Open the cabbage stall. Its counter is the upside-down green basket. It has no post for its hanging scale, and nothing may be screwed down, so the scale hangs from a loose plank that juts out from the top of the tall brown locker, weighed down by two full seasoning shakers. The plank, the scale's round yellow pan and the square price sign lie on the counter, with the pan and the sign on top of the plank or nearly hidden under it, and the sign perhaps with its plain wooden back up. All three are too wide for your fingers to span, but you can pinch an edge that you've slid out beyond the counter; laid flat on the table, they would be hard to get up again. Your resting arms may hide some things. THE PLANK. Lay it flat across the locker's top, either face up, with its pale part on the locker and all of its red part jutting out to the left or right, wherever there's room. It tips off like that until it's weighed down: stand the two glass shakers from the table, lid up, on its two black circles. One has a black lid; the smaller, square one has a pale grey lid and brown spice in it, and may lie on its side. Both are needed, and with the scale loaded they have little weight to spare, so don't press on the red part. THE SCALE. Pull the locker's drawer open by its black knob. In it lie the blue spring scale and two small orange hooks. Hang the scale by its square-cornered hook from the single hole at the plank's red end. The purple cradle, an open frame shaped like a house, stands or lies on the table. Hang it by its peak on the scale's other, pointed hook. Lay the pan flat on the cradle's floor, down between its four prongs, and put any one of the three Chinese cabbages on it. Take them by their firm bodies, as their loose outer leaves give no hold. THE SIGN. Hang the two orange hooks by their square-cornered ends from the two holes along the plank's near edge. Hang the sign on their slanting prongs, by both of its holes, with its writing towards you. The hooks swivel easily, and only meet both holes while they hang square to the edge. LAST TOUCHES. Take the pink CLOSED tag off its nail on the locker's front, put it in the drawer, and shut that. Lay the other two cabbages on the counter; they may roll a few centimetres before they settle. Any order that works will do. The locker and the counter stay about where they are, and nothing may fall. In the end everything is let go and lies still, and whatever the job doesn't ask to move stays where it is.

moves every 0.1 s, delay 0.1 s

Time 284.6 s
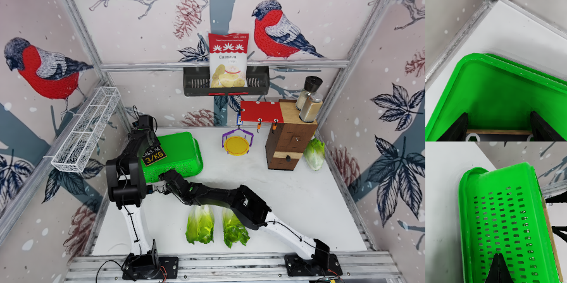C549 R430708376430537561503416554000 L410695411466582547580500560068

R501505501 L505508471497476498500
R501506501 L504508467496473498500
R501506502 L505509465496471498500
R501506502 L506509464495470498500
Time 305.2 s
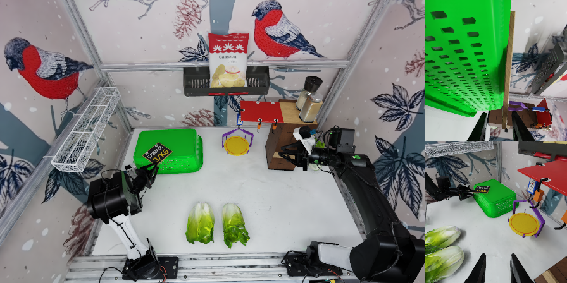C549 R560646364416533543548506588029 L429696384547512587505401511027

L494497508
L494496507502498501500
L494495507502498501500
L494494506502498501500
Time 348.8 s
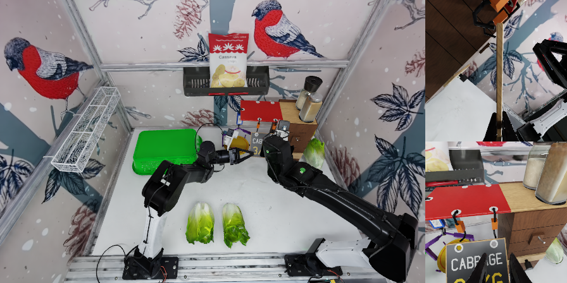C549 R557639376524524594597500475026 L537665376599490502494427432004

L500490505511505496496
L501490503510505496496
L501491502508504496496
L501492502507503496496
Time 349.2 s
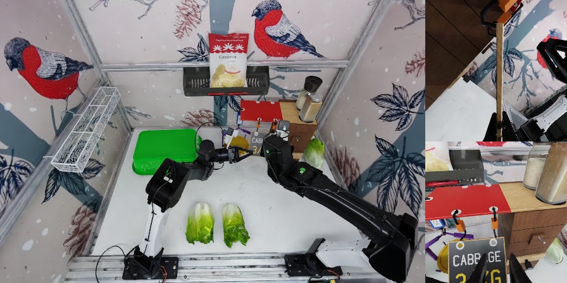C549 R557639376524524594597500475026 L537666378599488499491430429004

L501493503507503496496
L500492502506502497496
L500491501505502497496
L500490500505502498496
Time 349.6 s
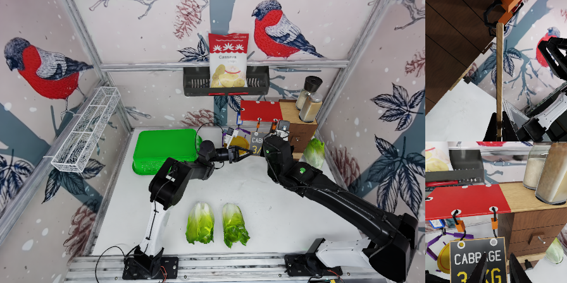C549 R557639376524524594597500475026 L537667379599487498489432428004

L500490499505502498496
L500490500505501498496
L500490500504501498496
L500492500504501498496
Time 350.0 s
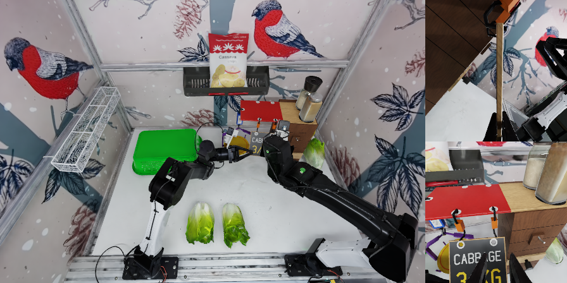C549 R557639376524524594597500475026 L537666379599486497488433427004

L500494500503501499496
L500498500
hold
hold
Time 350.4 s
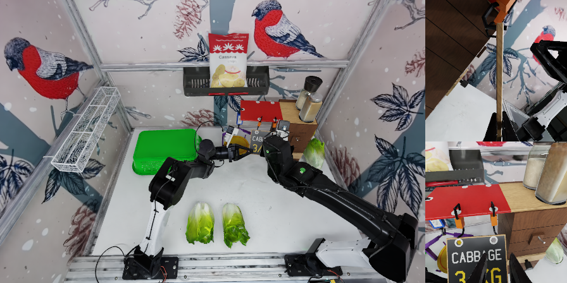C549 R557639376524524594597500475026 L537664379599485496487435425004

hold
hold
hold
hold
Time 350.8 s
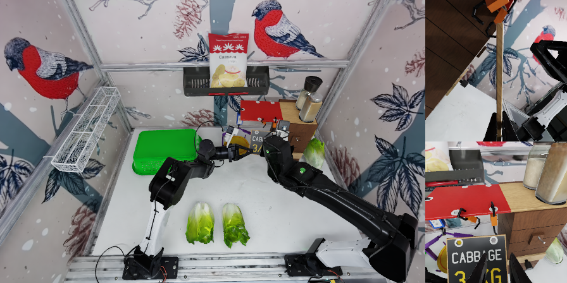C549 R557639376524524594597500475026 L537664379599485496487435425004

hold
hold
hold
hold
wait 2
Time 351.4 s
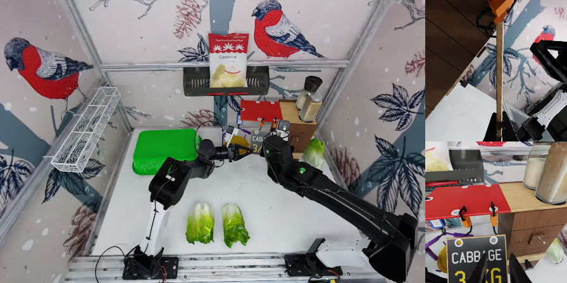C549 R557639376524524594597500475026 L537664379599485496487435425004

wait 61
L500500501
L500501502
L500501502
L500501503
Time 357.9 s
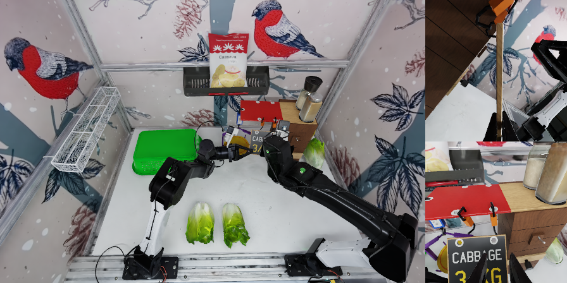C549 R557639376524524594597500475026 L537665379599485496487435425004

L500501503
L500500503
L500501503
L500501503
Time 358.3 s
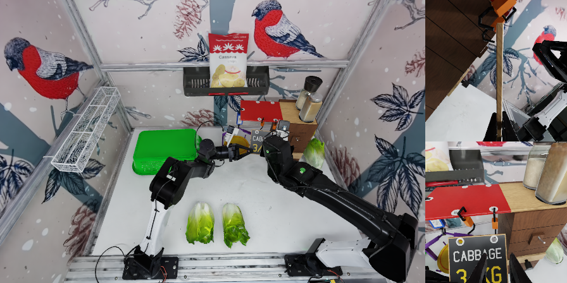C549 R557639376524524594597500475026 L538665380599485496487435425004

L500502503
L499502503
L499502502
L499502502
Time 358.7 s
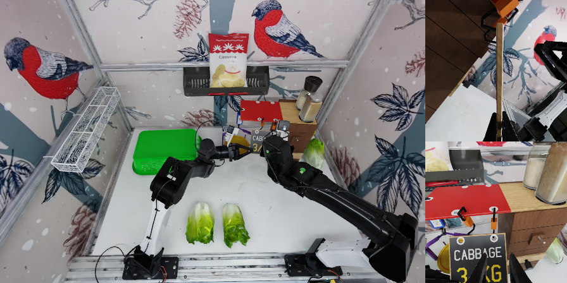C549 R557639376524524594597500475026 L538665380599485496487435425004

L500502501
L500502501
L500503501
L499503501
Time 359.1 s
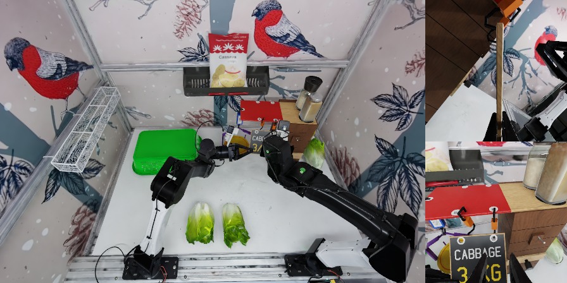C549 R557639376524524594597500475026 L538666381599485496487435425004

L499504500
L499504500
L499505500
L500506500
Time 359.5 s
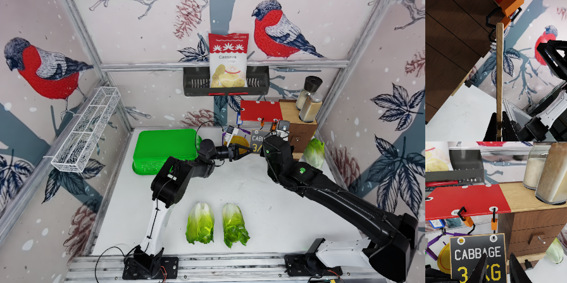C549 R557639376524524594597500475026 L538666381599485496487436425004

R498500504500499500500 L500507500
R496499508501497500500 L500508500
R491499514501495500500 L500510500
R486501520501493500500 L500512500
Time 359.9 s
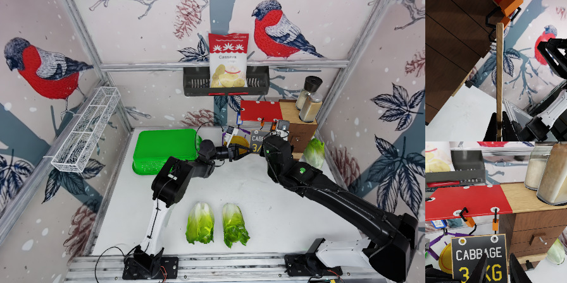C549 R556639377522524595597501477026 L538667381599484496487437424004

R485503523500493499500 L500513500
R484502524500493500500 L500515499498501501496
R485498524501493501500 L501516495
R486494523502494501500 L502516491497502502496
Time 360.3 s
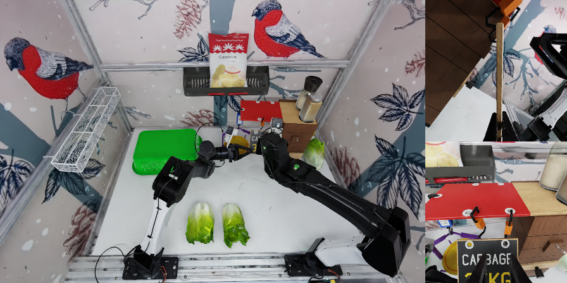C549 R551642384516525595599499484026 L537667381598483497487439422004

R490494517502495501500 L502516491496502502496
R491495515502496501500 L501517488496502502496
R493495514501497501500 L500517487496502503496
R494495515 L500517486495502503496
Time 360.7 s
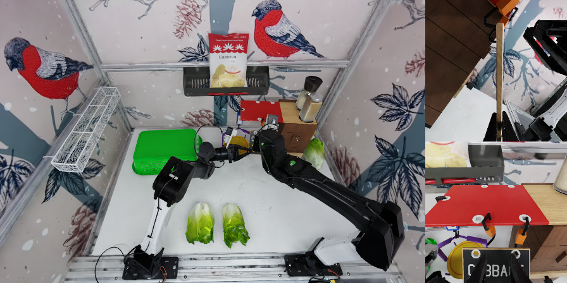C549 R549642387512525596599499487026 L537668381598481498487440421004

R495496514 L502517485494503504496
R497497510 L502517483493504505496
R498496507 L503518481493505506496
R499495505 L502518479493506506496
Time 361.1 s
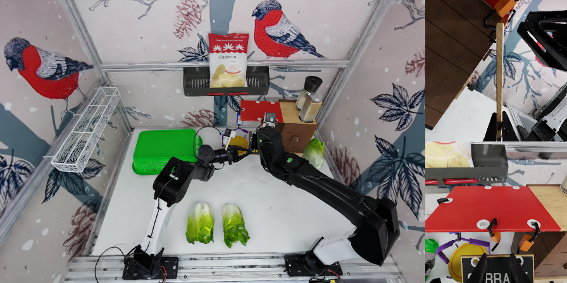C549 R548642389512526596599499488026 L536668380598479501488441420004

R500495505 L503519479492507507496
R500495505 L503519481492507507496
R500495505 L503519482492507507496
R500496505 L503520483493507507496
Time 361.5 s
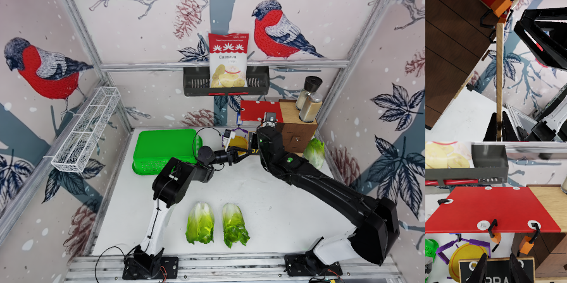C549 R548641389511525596599500488026 L536667380598479502489441420004

R499498503 L503520483493508507496
L503520483493508507496
L504520484493508507496
L504520486493507507496
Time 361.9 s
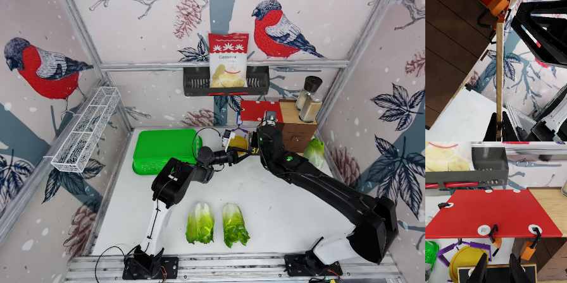C549 R548641390511525596599500488026 L536667378598479502489441420004

L504520488494507507496
L504521489494507506496
L504521489494507506496
L504521489495507506496
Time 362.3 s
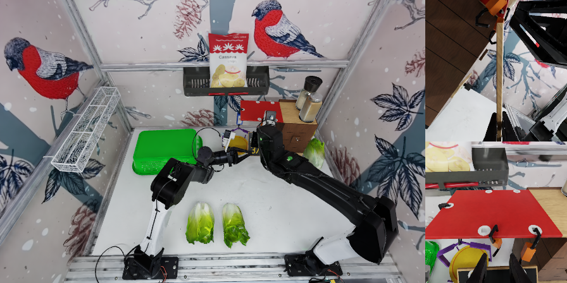C549 R548641390511524596599500488026 L536667378598479503489440421004

L504521489495507506496
L504521489495507506496
L504521490495507506496
L504521490495507506496
L504521489495507506496
L500500500500500500496
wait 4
L501502500
L502503501499500502496
L502503501
L502503501499499503496
L502502500
L503502500500499503496
L503503501
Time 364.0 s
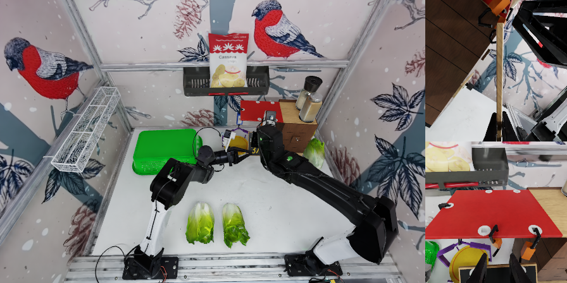C549 R548641390511524596599500488026 L536667378598481504491440421004

L502503501499499503496
L502503501498499503496
L502502501498499503496
L503502501498499503496
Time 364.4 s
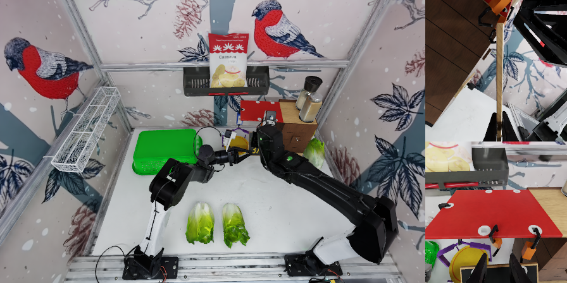C549 R548641390511524596599500488026 L537667379598483504493440420004

L503502502499499503496
L503502502
L502501502
L502501502499499502496
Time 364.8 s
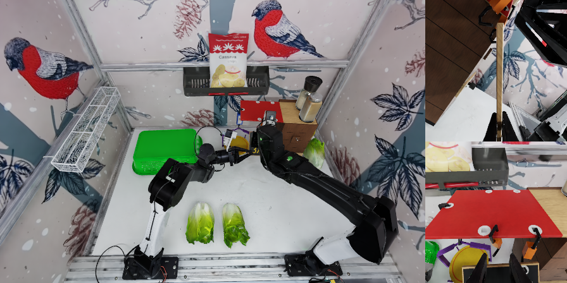C549 R548641390511524596599500488026 L537667379599484505495441420004

L503501502498499502496
L503501502498499503496
L503500502498498503496
L503501502498498503496
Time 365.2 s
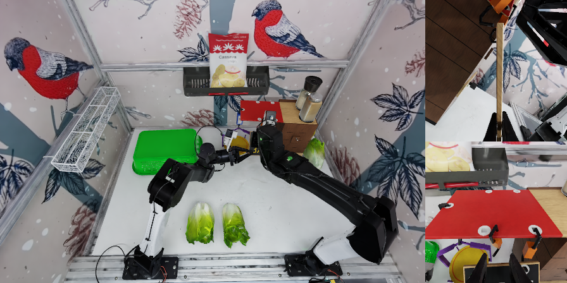C549 R548641390511524596599500488026 L538667379599486506497440420004

L502501503
L502501503
L502501503499498502496
L502500503
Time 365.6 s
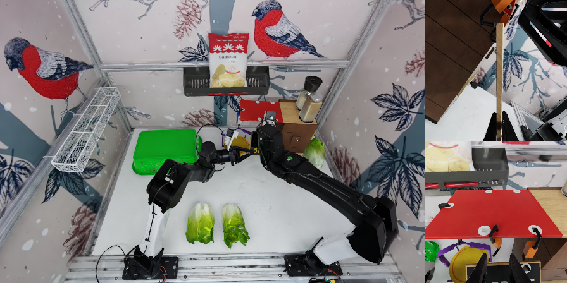C549 R548641390511524596599500488026 L538667379599487507498440420004

L502500503
L502500504499498502496
L502499504
L502499504
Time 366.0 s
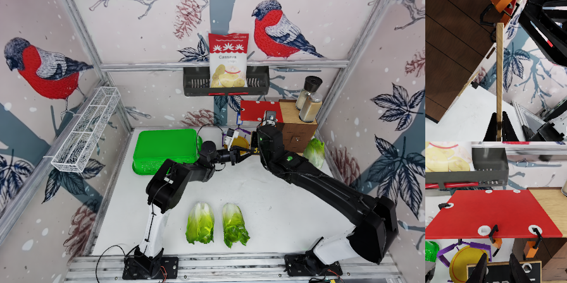C549 R548641390511524596599500488026 L538667379599489507499440420004

L502499504
L502498504499498502496
L502497504499498502496
L502497504499498502496
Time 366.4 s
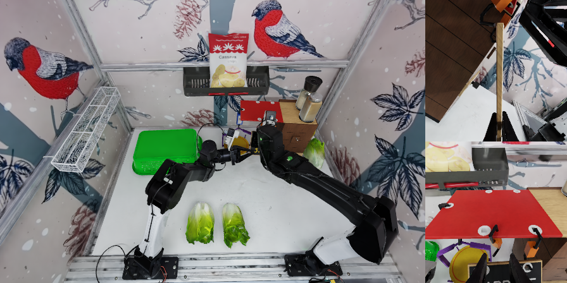C549 R548641390511524596599500488026 L539667379599491508501440420004

L502496504
L502495504
L501495504
L501495504
